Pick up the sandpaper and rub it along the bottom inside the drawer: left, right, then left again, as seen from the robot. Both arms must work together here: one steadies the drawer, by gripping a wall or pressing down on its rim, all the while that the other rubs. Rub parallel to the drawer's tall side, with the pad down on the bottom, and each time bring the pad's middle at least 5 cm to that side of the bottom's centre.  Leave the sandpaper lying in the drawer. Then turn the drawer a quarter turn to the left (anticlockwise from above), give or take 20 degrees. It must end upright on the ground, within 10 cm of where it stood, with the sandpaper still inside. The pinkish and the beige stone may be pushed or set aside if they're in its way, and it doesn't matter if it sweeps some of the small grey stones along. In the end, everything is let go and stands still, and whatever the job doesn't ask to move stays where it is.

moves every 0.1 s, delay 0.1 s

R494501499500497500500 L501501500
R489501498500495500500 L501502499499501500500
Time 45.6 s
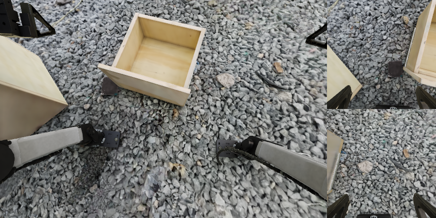C578 R594564302504588547600499493094 L414565318502589546600501493093

R476503495500489500500 L503505498498502501500
R462503492501482500500 L505507497497502501500
R468501492502485500500 L505507497497502501500
R466499491502484500500 L505507497497502501500
R463500491502482501500 L504508496497502501500
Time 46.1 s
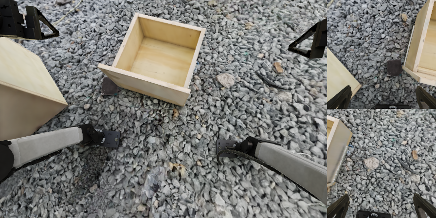C578 R585566301497589546600500507094 L416566317504590544600500491093

R466501492501483501500 L504507496497502501500
R464502491502482501500 L504507495497502501500
R461502490502481501500 L504506495497503502500
R466501491502483501500 L504506495497502502500
R465500491502483501500 L504507495497502502500
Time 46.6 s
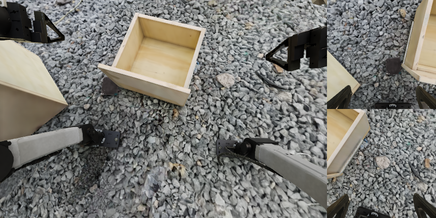C578 R569568298485589544595500532094 L418569317504591541599501488093

R462501491502482501500 L504508494497503502500
R466502491501484501500 L503507494497502502500
R466502491501483501500 L503505494497502502500
R464501491502482502500 L504505494498503502500
R467501491502484502500 L504505494498503502500
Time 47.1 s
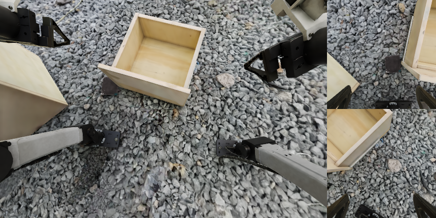C578 R556570296476588540586500551094 L420572316504593537599501486093

R465502491501483502500 L504507493497503502500
R462502491501482501500 L504505493497503502500
R467502492501484501500 L503504494498503502500
R465504492500483501500 L504505493497503502500
R463505493500482501500 L504507493497503502500
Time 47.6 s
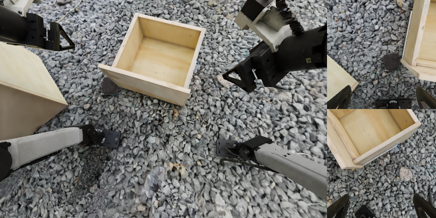C578 R543571292468588535573500568094 L421575315505594534599501483093

R466505493500483501500 L503506493497503502500
R464505493500482502500 L503506493497503502500
R461504492500481502500 L504506493497503502500
R466503492500483502500 L504505493497503502500
R464504492500481502500 L504506493497503502500
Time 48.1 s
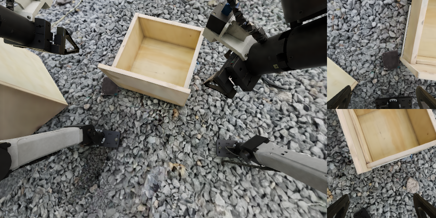C578 R528574290461588526556501583094 L423577314505595530598502480093

R463503492501479502500 L504507493497503502500
R460508491501477502500 L505509492496503502500
R460512492501478503500 L505509492496504503500
R469521494502485503500 L504508493496503502500
R476532495501491503500 L503507493496503502500
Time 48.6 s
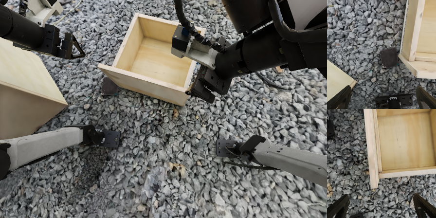C578 R517578288456588517537501593094 L425580312505596527597502476093

R481538496500495502500 L503507494496502502500
R486521499502497503500 L502505494497502502500
R487513501503498505500 L502506494497502502500
R490512502503499505500 L501506494497502502500
R493516500502499504500 L502506495497502502500
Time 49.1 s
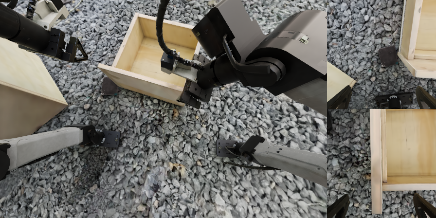C578 R512593287456589514532501595094 L427582311504597524596502473093

R494513498502499503500 L502505495497502502500
R493506499503499504500 L501504496497501502500
R493502498502499504500 L501505496497501502500
R495501498502499503500 L501506495497501502500
R496502498502499503500 L501507495496502502500
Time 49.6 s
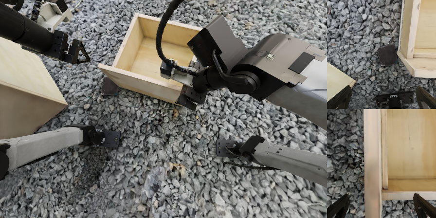C578 R511599287455588514532501595094 L428583311504597523596503472093

R496503497 L501507495496501501500
R497502496 L501506496497501501500
R497500497 L501506496497501501500
R497500496 L502506496497502502500
R497498496 L501504497497501502500
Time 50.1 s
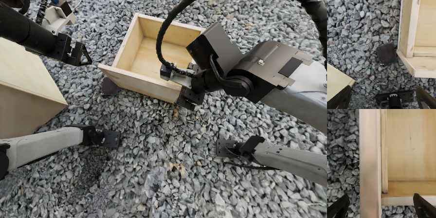C578 R510603288455588514531501595094 L429585310504598521595502470093

R498496496 L500504497497501501500
R498495496 L499503497
R498495496 L499503497
R499495495 L499502497
R499496495 L499502497
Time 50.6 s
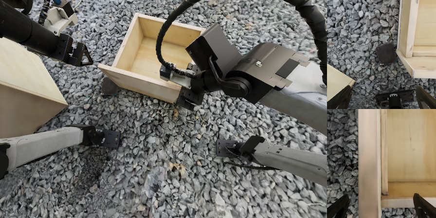C578 R510603288454588515531500595094 L429585310504598520595503470093

R499496496 L499502497
R500498497 L499501497
L499501497
L499500497
hold
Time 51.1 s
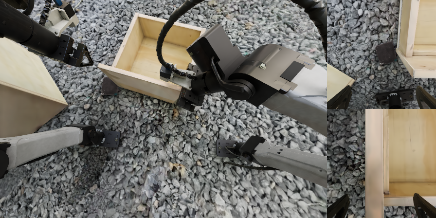C578 R510602287453587515531500595094 L429586309504598518595502470093

hold
hold
hold
hold
R499500498499500500460
R498501496499500500460
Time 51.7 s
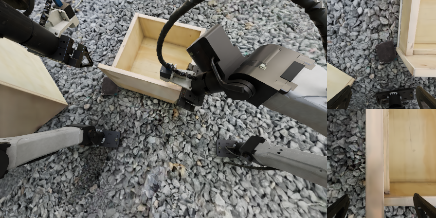C578 R510602287453587515531500595074 L429586309503598518595502469093

R498501496499500500460
R499501498500500500460
R500500500500500500460
R500500501500500500475
R500500500500500500487
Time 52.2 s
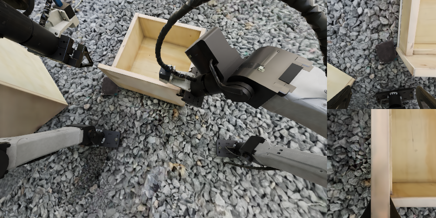C578 R509602286453587515531501595015 L429586309503598518595502469093

R500500501500500500487
R502500500500500500487
R504500499
R509501498
R514502496
R519503494
R522503491
R522503492
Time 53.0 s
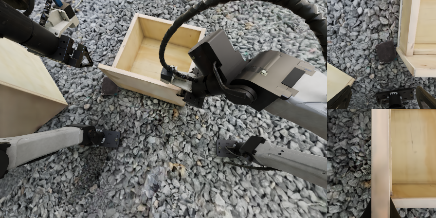C578 R510602285450585516530500595015 L429586309503598518595502469093

R523504492499500496490
R524504492498501495490
R525505492498501495490
R526505492498501494490
R526505492498502494490
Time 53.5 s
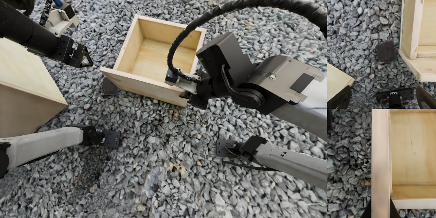C578 R512602284447584515528500596015 L429586309503598518595502469093

R526505492498503493490
R524505493498503493490
R523505494497503493490
R521505495497503493490
R521505495497503493490
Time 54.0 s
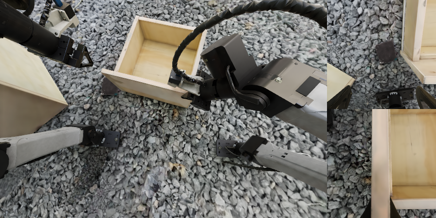C578 R514602283446583515527500596015 L429586309503598518595502469093

R520505495497503493490
R520505496497503493490
R518505495497504493490
R517505496497504493490
R516505496498504493490
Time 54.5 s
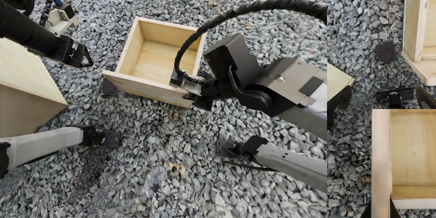C578 R515602283447583514526500596015 L429586309503598518595502469093

R516505496498504494490
R516505497498504494490
R515505497498504494490
R514505497498504494490
R514505498498504494490
R514505498497504494490
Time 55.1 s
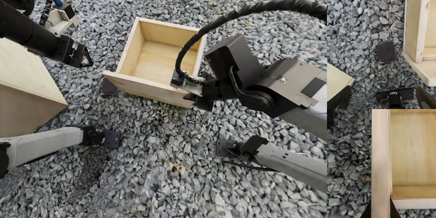C578 R515602283447584514526500597015 L429586309503598518595502469093

R513505498498504494490
R513505498498504494490
R513505498498504494490
R513505498498504494490
R513505498498504494490
R513505498498504494490
R513505498498504494490
R512505498498504494490
R512505498498504494490
R515505498498504494490
R517505497498504494490
R522505496498504494490 L500505501500499500500
R526505495498504494490 L500510501499497500500
R525505496498504494490 L500524500496494500500
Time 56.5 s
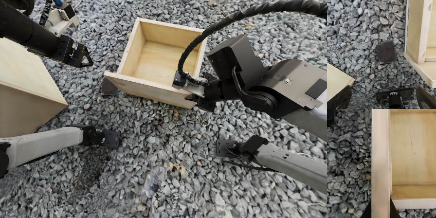C578 R518602282447584514525500597015 L429586310503598519595503469093

R523505497498505494490 L499538498493491500500
R517505499498505495490 L500548497491489500500
R514504501498506495490 L500550500491488500500
R512504502498506495490 L500537502494490500500
R512505502498506495490 L500537503493490500500
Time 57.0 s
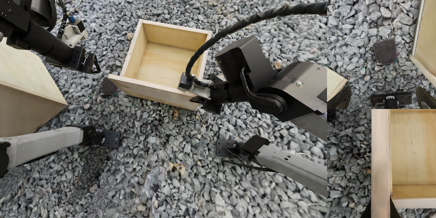C578 R520602280448584513525500597015 L428600308502599510598500479093

R512505502498506495490 L500537502494490500500
R512504502498506495490 L500537500493491500500
R511504502498506495490 L500535498492491501500
R511505502498506495490 L500530499493492500500
R511504502498506495490 L500528498494492500500
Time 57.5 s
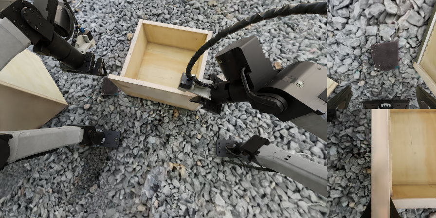C578 R521602280448584513524500597015 L429610310502600506599499487093

R511505502498506495490 L500526495494493500500
R511504502498506495490 L500523495494494500500
R511504502498506495490 L500520495494495500500
R511504502498506495490 L499520494494495500500
R511505502498506495490 L499520492493496500500
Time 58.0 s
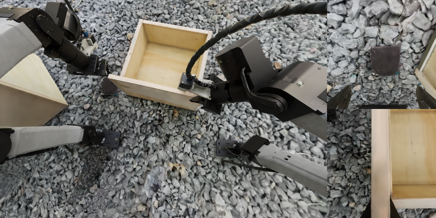C578 R521602280448584513524500597015 L429615311501600505600499492093

R511504502498506495490 L500520491493496500500
R511504502498506495490 L500519491493496500500
R511504502498506495490 L500516491493496500500
R511504502498506495490 L500513491494497500500
R511504502498506495490 L500512491494498500500
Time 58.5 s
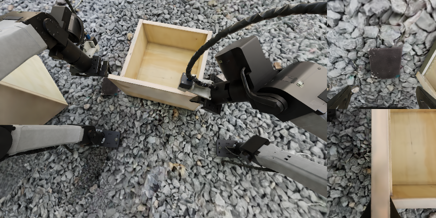C578 R521602280448584513524500597015 L429617311501600503600499494093

R511504502498506495490 L500511491494498500500
R511504502498506495490 L500511491494498500500
R511505502498506495490 L500510491495498500500
R511504502498506495490 L500506494497499500500
R511504502498506495490 L500502497
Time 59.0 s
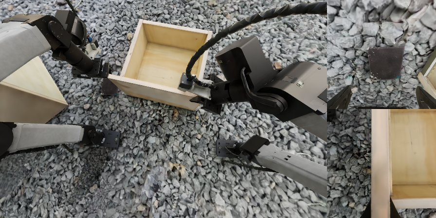C578 R521602280448584513524500597015 L428620309501600499600499496093

R511504502498506495490
R511504502498506495490
R511504502498506495490
R511504502498506495490
R511505502498506495490
R509505502498504495490 L501506498
R507505501498503495490 L502511497
R506505501498502495490 L503522496
R505506501498501495490 L504527497501499500500
R504506501498500495490 L505527500
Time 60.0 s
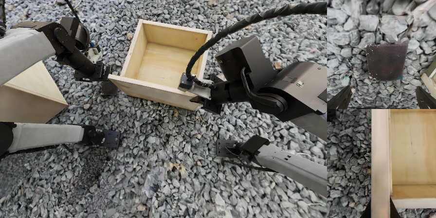C578 R521602280448584513524500597015 L429625307501600497600499496093

R504506500498500495490 L504517504
R503506500498499495490 L503512508504499500500
R502506500498499495490 L502511508504500500500
R501506500498498495490 L502513504
R501506500498498495490 L502512503
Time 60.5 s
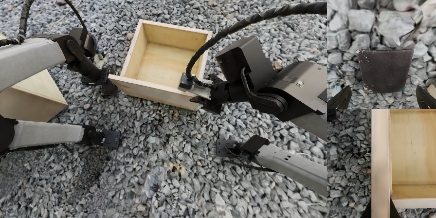C578 R521602280448584513524500597015 L429632306501600498600499497093

R501506500498498495490 L502510504
R501506500499498496490 L502509504
R501506500499498496490 L501509503
R501506500499498496490 L501507502
R501506500499499496490 L501506503
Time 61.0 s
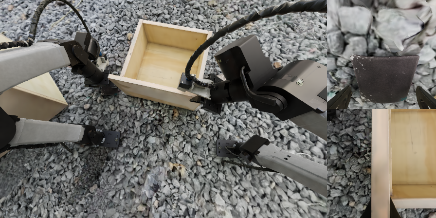C578 R521602280449585512524500597015 L429636306501600498600499497093

R500506500499499497490 L501506503
R500506500 L501504502
R500506500 L501503501
R500506500
R500506500
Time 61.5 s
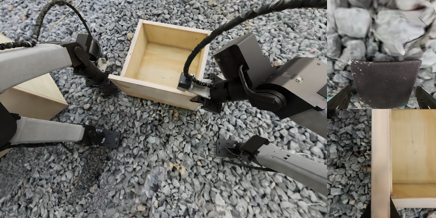C578 R521602280450586512523500597015 L430637307501600499600499497093

R501506500
R501506500
R501506501
R501506500
R500506500
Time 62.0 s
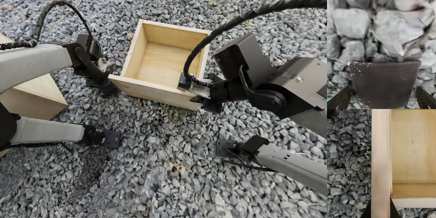C578 R521602280450586512523500597015 L430638307501600499600499497093

R500506500
R500506500
R501506501
R501506501
R501506501 L500500500500500500495
R500506500 L500500500500500500495
R500506500 L500500500500500500495
R500506500 L500500500500500500495
R501506501 L500500500500500500495
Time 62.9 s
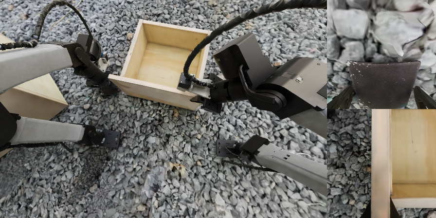C578 R521602280450586512523500597015 L430638307501600499600499497086

R501506501 L500500500500500500495
R501506500 L500500500500500500495
R500506500 L500500500500500500495
R500506500 L500500500500500500495
R501506500 L500500500500500500495
